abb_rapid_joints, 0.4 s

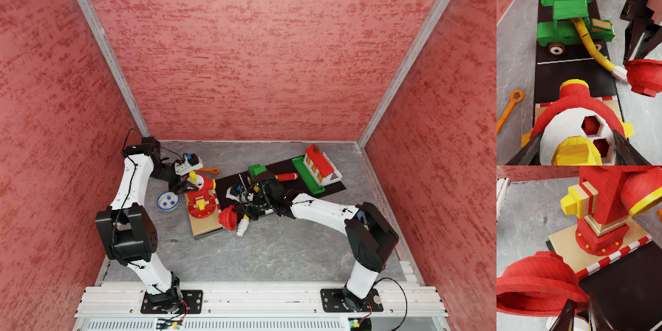R joints 45 104 69 -7 -30 -23, 284 95 132, 12 81 -58, 99 -14 0, 13. L joints 10 100 94 -78 45 83, 353 245 208, 18 -68 -71, -97 -26 0, 65. Camera -119 58 886, 63 -1 -78, -1 -100 1
T_ROB_R: MoveAbsJ [44.8,103.6,68.8,-6.6,-29.6,-23.4], vmax, fine, tool0;
T_ROB_R: g_MoveTo 12.9;
T_ROB_L: MoveAbsJ [10.3,100.4,93.6,-77.6,44.8,82.7], vmax, fine, tool0;
T_ROB_L: g_MoveTo 64.7;

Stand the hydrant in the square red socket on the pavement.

T_ROB_R: g_MoveTo 0.0;
T_ROB_L: MoveAbsJ [10.7,100.7,89.7,-75.0,43.7,83.6], vmax, fine, tool0;
T_ROB_L: g_MoveTo 23.3;
